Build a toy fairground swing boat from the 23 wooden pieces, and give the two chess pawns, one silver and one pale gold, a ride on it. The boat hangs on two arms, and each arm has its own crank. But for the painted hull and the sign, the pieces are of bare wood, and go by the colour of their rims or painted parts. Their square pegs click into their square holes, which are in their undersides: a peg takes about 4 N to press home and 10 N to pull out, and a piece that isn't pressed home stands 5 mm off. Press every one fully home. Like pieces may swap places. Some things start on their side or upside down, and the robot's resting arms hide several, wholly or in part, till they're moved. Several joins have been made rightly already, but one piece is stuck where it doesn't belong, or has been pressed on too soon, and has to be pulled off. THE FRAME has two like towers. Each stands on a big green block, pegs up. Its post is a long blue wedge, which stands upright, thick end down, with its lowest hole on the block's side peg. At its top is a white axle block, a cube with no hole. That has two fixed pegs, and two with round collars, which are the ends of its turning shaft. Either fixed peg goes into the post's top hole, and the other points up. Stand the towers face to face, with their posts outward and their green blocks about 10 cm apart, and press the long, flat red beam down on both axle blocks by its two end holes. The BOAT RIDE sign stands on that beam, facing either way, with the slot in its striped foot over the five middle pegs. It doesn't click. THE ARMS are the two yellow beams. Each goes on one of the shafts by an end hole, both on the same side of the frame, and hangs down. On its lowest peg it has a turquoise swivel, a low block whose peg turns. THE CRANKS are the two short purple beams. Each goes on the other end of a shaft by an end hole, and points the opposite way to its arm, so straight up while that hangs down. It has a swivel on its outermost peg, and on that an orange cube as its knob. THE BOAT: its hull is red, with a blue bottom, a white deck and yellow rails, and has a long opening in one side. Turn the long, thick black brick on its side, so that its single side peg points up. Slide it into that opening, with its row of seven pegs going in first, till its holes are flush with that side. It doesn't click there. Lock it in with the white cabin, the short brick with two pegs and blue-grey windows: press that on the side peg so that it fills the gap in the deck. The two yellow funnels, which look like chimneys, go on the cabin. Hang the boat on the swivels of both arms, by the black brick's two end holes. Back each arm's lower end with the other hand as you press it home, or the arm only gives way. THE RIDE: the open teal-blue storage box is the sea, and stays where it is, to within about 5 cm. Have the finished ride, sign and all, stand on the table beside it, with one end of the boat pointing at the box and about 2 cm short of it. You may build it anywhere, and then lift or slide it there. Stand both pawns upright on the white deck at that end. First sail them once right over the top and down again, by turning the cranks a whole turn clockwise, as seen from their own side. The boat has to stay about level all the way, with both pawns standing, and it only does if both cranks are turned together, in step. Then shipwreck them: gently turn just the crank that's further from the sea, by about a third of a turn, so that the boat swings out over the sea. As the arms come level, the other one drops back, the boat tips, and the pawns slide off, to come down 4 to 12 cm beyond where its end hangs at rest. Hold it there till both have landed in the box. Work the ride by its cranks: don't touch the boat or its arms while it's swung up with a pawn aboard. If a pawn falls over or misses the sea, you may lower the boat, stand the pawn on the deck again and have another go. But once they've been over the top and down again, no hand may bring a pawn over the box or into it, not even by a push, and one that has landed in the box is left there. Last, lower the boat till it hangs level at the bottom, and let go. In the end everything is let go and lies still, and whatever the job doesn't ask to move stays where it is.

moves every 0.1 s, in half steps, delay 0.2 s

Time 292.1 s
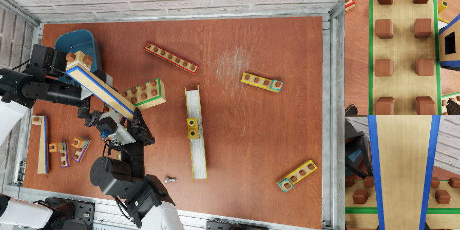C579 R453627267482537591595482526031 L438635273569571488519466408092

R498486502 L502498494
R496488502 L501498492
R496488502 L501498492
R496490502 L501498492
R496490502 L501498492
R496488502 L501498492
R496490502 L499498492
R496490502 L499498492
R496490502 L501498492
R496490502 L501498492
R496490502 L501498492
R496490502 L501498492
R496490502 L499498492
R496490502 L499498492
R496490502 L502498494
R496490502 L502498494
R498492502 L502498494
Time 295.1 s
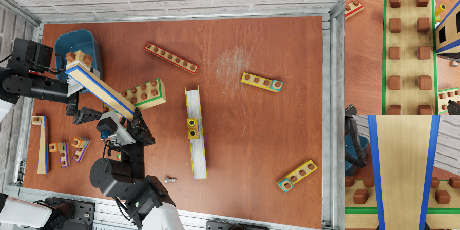C579 R453626267482535592595483525032 L432629275569572491521468407093

R502462502 L453502511478480495500
R502446502 L459498513476476496500
R510436505504504500490 L467494512474470494500
R516436507508508499490 L471492512470464494500
R529446508510512497490 L478494505467460492500
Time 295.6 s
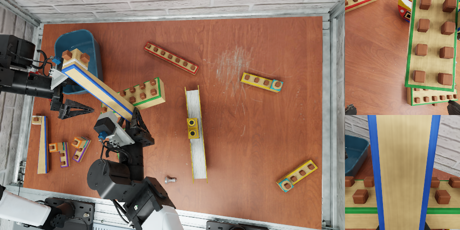C579 R453623267482535592595483525031 L422628278569572492530462412093

R537456510510514493490 L484494501465456492500
R541458511509514491490 L495494492465454492500
R545454513511514489490 L503480490469452492500
R549452515511514487490 L517466485475452492500
R553452517509514485490 L527462484479452491500
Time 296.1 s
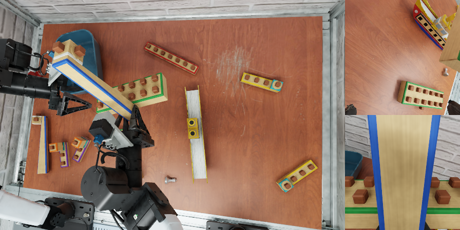C579 R457612268487528595597484518031 L417632279571570495551444434093

R561452520509514483490 L537466480480454493500
R566452522507514480490 L547472477480456493500
R574450521502510474490 L551476479482462493500
R580450521500508466490 L545480483486464495500
R575452519496506464490 L535482490490470497500
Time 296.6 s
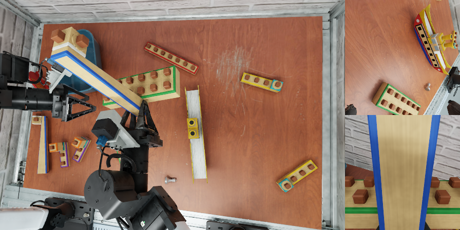C579 R466604270495521598597478509031 L422630273572569502564434461093

R575458515491500460490 L535484490492472499500
R575464513485492455490 L539484485492474499500
R563478510481490457490 L535484488496478500500
R560488504475484454490 L537484486496478500500
R558496498469478452490 L539484487498478500500
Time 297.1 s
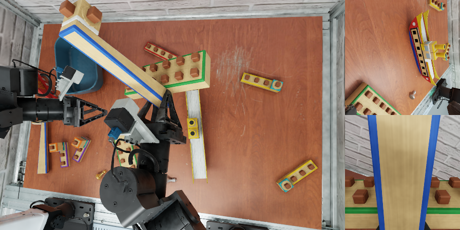C579 R483594273505521598592462503031 L430629268572569506568430478093

R557508490463470452490 L537492490500482500500
R557514482461466452490 L536496496502488498500
R544524471457462459490 L525498508506490498500
R532532464455456461490 L517498513508492499500
R517540459454452467490 L513498513508494499500
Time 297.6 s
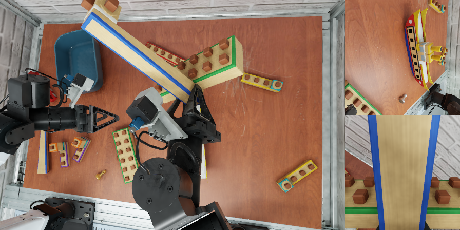C579 R497590272504534594580443517031 L438630264571570508570430487093

R511546453452450471490 L511496509508496499500
R501550448455448479490 L508498507506496500500
R492550444455446483490 L506500506506496500500
R482550441457444489490 L506498506506498500500
R474546442458442495490 L504498506506498500500
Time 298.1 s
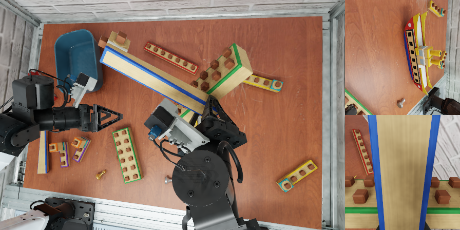C579 R503594267494553585565437543031 L439631265571569510570430488093

R462548444460440501490 L504496506506498500500
R454550447460440503490 L504496506506498500500
R443556454462438506490 L504496504506500502500
R435562460463436510490 L502496504506500502500
R428570469465436512490 L502496504
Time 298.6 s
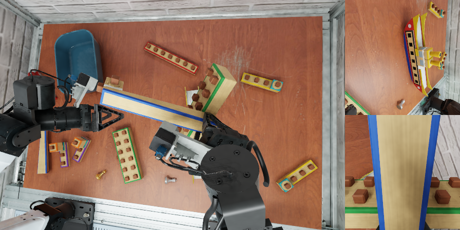C579 R501600258474569568544446572031 L440631265571569510570430489093

R420570473467436516490 L502496504
R412572478471436518490 L502496504
R409574480475438520490 L502496504
R423564481479448517490 L502496504
R419568481481450517490 L502496504
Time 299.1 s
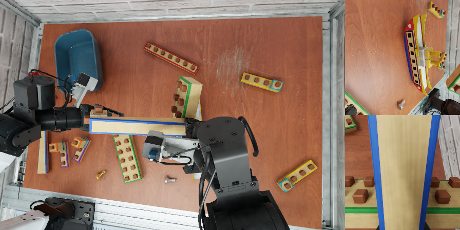C579 R491610257454575548521457588031 L440631265571569510570430489093

R415574479483452517490 L502496504
R419576481483454517490 L502496504
R416584477483456517490 L500496502
R418584477483458517490 L500496502
R428572477485464515490
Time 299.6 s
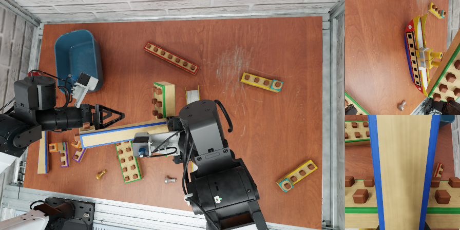C579 R480619258443574536504459591031 L440631266571570511571430488093

R430570472485466515490
R434568472485468513490
R442562470483470511490
R444556466481474511490
R450546463481480509490
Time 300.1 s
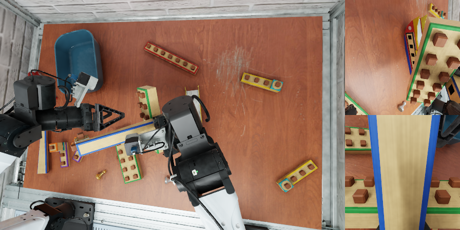C579 R468630259436571527491457590031 L440631266571570512571430487093

R451540461481482509490
R462538462478484507490
R471536462476488506490
R477536461474490506490
R477532459474490504490
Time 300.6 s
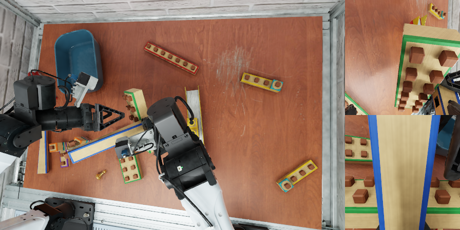C579 R461631258432569525486454588031 L440631266571570512571430487093

R481532461474490504490
R485530461474492504490
R488528463474492502490
R488528463474492502490
R488526463476492502490
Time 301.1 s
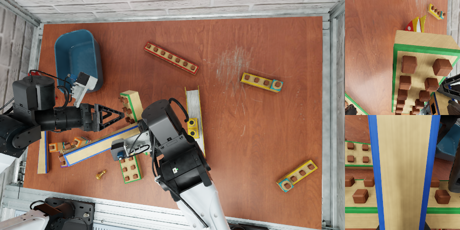C579 R458631257432569524485455588031 L440630266571570512571430487093

R490526465476492502490
R492524466478492501490
R494524468478492501490
R496526468478492501490
R496524470478492501490
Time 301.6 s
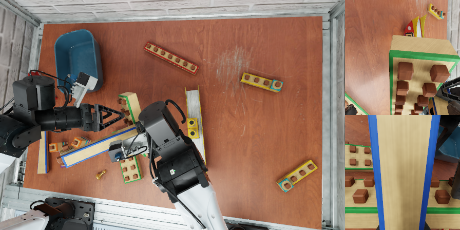C579 R457631256431569523485455588031 L440631266571570512571430487093

R496524470478492501490
R496526468478492501490
R496524470478492501490
R496524470478492501490
R496526470478492501490
R496524470478492501490
R496524470478492501490
R496524470478492501490
R496524468478492501490
R496524470478492501490
R496524470478492501490
R496524470478492501490
R496524470478492501490
R496524470478492501490
R494522470478494501490
R494522472480492503490
R494520474480494503490
R494518476482492503490
R494518476484494503490
R494518476484494503490
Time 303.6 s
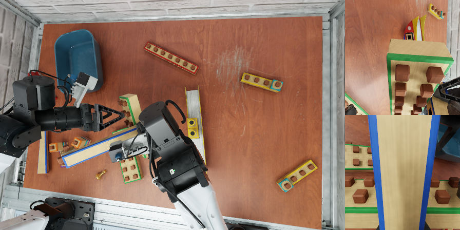C579 R457632255432570521485458589031 L440631266571570512571430487093

R495518478484494503490
R495518478484492503490
R495518478484492503490 L508502503
R495516478484492503490 L518504507502502498500
R495516478484492503490 L531512512
R495516478486494503490 L537518516504502498500
R495516478486494503490 L533524516
R495516478486494503490 L527530518
R495516478486494503490 L521532517
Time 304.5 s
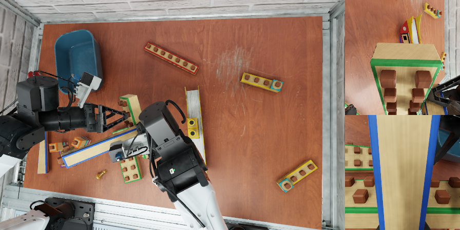C579 R457632255431570521485458590031 L444630266572568512569430483093

R495516478486494503490 L519534517496496502500
R497516480486494501490 L517536515496496504500
R499516482488494501490 L515538513496496504500
R499514486492496499490 L511534513496494504500
R499508492494498500490 L509532511496494504500
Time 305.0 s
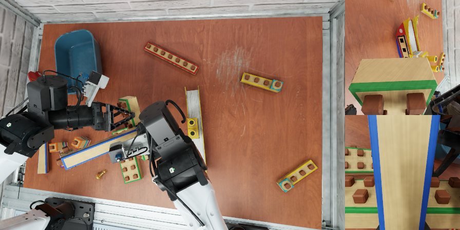C579 R456633254430569518484460590031 L448632267573567512568429481093

R500506494 L507530514496494504500
R500506494 L507530512496496504500
R502506494 L507530512494496504500
R502506494 L505530510494496504500
R502506494 L505528510494496504500
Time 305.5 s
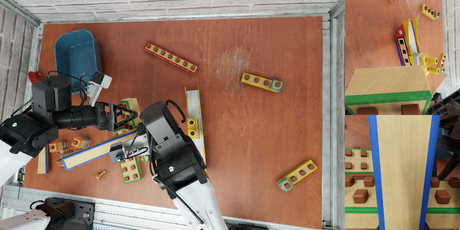C579 R456633253430570516484463591031 L449633267574567513568429481093

R502506496 L505526510496496504500
R502506496 L505524510496496504500
R502506496 L503524510496496504500
R502506496 L503526510494496504500
R502504498 L501526510494494504500
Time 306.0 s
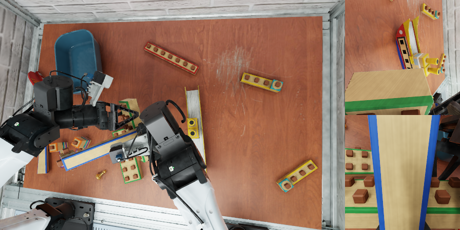C579 R456634252430570515483463591031 L450634267574567513568429481093

R502504498 L503526510494494504500
R502504498 L501524510496496504500
R502504498 L501524508496496504500
R502504498 L501526508496496506500
R502504498 L501526508496496506500
L501524508496496504500
L501524508496496504500
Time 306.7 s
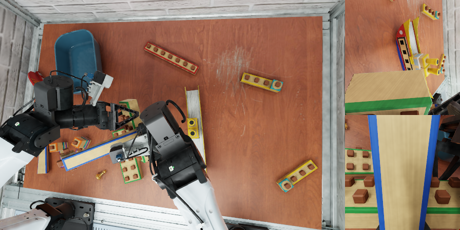C579 R456634252430570515483464592031 L450634268574567513568429482093

L503524508496496504500
L503524508496496504500
L503522508496496504500
L501524508494496504500
L501524508494496504500
L501524508494496504500
L501524508494496504500
L501524508494496504500
L501520508496496504500
L500510506
L502500504
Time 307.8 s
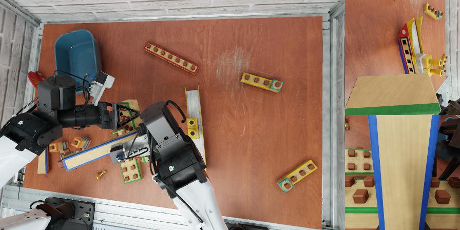C579 R456634252430570514483464592031 L450636268573568512569429484093

L502496504
L502496502
L502496502
L502496502
L502498502
L502500500500500500500
hold
L500502498
hold
L500502498498500500500
hold
L500502496
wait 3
L500502496
hold
hold
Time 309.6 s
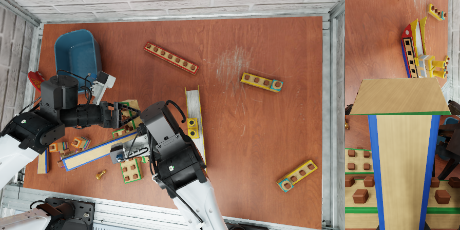C579 R456634252430570514483464592031 L450637268572569512570430485093

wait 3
L500500498498500500460
L500500500498500500460
L500500500500500500460
L502498498500502500460
L502498498500502500460
L502498498500502500460
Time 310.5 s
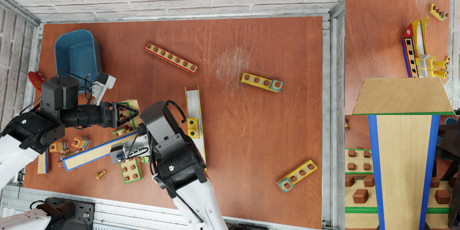C579 R456634252430570514483464592032 L450638268571569512570430486063

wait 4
R500500500500500500516
R500500500500500500516
R500500500500500500515
R504504502 L502492504
R506506502 L503488508
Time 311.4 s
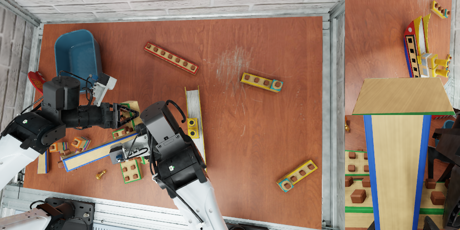C579 R456634252429569514483464592046 L449639267570570511571431486064

R506506502 L503488508
R504506502 L503488508
R504506502 L503488508
R506506502 L503488508
R506506502 L503488508
R506506502 L503488508
R504506502 L503488508
R504506502 L502488506
R504506502 L504488504
R506506502 L504490504
R506506502 L502492502
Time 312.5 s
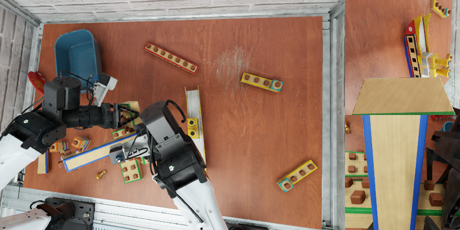C579 R455633252428569513483464592046 L450639267571570511571431486064

R506506502 L502492502
R504506502 L502494500
R504506502 L502492500
R504506500 L502492500
R504506502 L502492500
R506506502 L502492500
R506506502 L502492500
R504506502 L502494500
R504506502 L502494500
R504506502 L502494500
R504506502 L502494500
R522488499 L502494500
R540472493 L502496500
R558460474 L502496498
R570446459
R563450444
R552474431
